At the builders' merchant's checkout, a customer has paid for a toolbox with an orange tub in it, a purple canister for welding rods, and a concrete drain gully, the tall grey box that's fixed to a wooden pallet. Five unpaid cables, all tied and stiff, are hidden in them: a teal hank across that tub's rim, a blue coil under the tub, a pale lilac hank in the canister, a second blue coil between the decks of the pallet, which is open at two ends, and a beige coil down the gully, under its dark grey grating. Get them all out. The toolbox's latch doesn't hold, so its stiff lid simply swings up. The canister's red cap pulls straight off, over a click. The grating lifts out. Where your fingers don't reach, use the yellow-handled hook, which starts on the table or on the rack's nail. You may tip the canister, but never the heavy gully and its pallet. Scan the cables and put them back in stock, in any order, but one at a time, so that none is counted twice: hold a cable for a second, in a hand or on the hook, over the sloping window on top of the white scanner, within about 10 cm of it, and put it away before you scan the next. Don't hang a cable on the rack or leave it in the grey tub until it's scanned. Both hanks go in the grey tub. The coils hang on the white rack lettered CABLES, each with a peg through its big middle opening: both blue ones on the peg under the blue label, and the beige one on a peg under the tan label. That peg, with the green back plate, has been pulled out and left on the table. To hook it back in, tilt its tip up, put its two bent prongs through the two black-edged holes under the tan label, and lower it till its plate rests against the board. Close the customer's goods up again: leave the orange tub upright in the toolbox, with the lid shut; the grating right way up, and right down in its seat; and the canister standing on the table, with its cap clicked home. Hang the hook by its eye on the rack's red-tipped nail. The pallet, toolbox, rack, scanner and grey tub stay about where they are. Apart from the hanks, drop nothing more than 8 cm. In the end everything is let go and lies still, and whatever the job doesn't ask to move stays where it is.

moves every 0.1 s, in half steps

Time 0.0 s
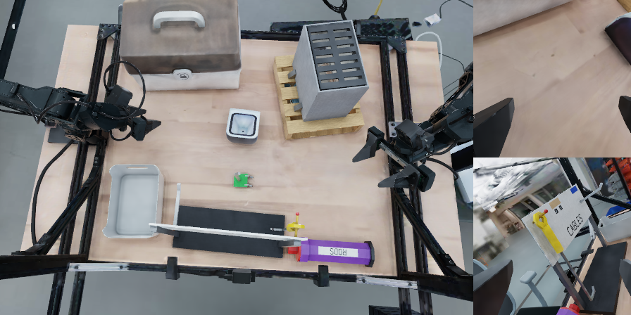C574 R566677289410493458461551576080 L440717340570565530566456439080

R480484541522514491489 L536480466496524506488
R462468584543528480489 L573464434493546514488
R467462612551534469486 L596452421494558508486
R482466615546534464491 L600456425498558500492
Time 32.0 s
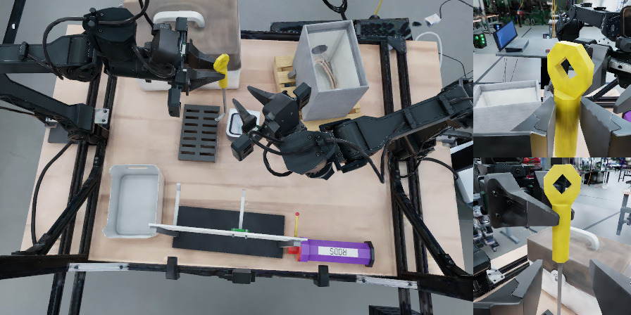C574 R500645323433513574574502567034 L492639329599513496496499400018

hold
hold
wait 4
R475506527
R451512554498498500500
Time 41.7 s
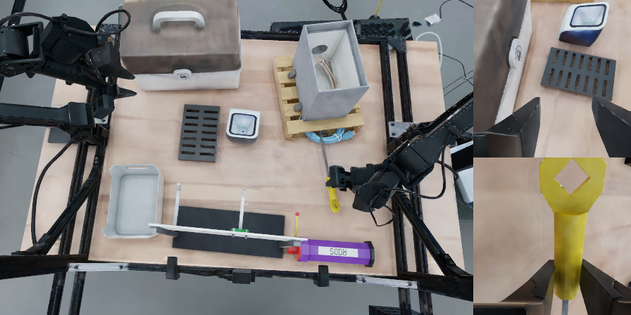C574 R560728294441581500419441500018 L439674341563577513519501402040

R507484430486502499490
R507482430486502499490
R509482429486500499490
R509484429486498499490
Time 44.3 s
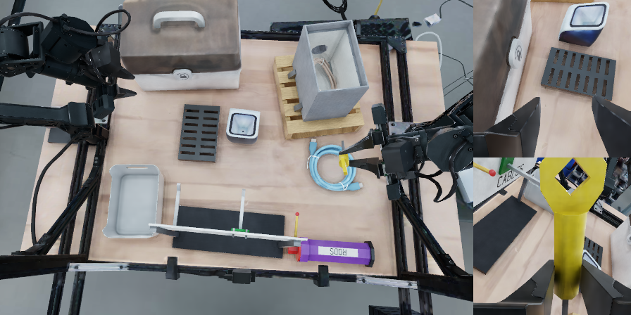C574 R549661297411545499480462590017 L439674341563577513519501402040

R496406592459544528490
R505412598463544530490
R509416602468546532490
R513422605471548531490
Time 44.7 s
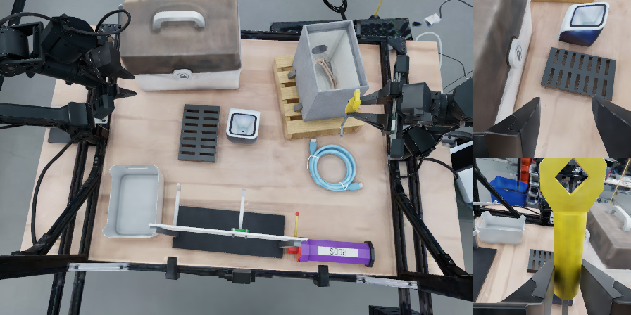C574 R549644317406528519516485598017 L439674341563577513519501402040

R517426609473550529490
R520438615479556527490
R524444621485560525490
R526462627491564516490
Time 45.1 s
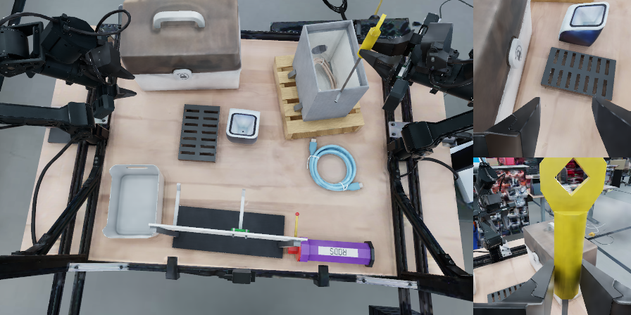C574 R554632338414516548549503587017 L439674341563577513519501402040

R524478629494566508490
R524500629500568498490
R524514629502568492490
R514514577502540492490
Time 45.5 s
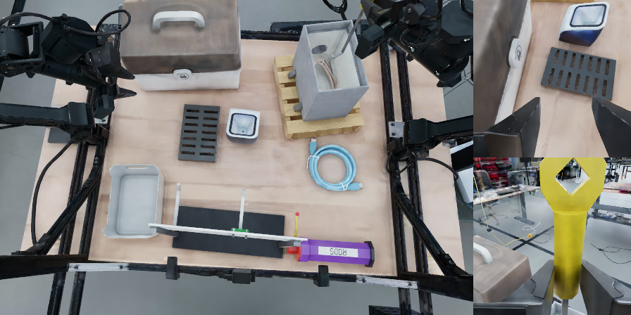C574 R559632367448517584585503552017 L439674341563577513519501402040

R505504526500512498490
hold
hold
hold
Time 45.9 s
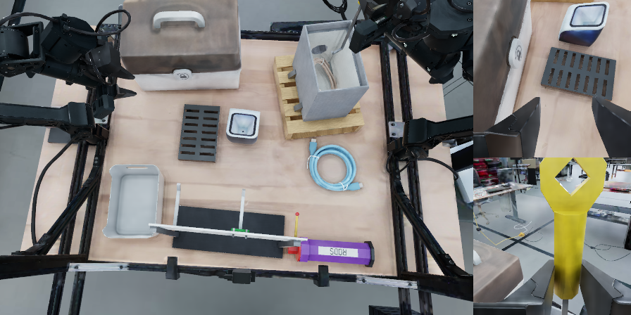C574 R558632368450517585586502551017 L439674341563577513519501402040

hold
R500532498504502504490
R500562496506504506490
R500588498506504504490
R502596500
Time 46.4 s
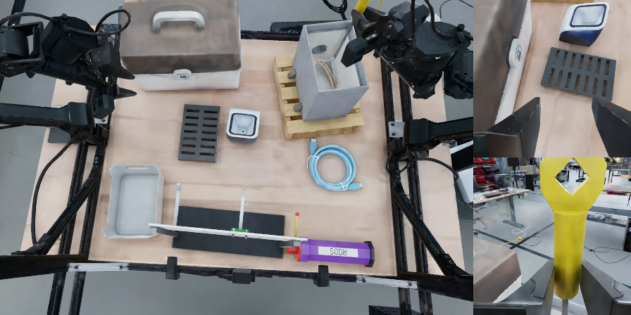C574 R559645368451513586587503549017 L439674341563577513519501402040

R500602502
R500604500
R498598498
R496596496
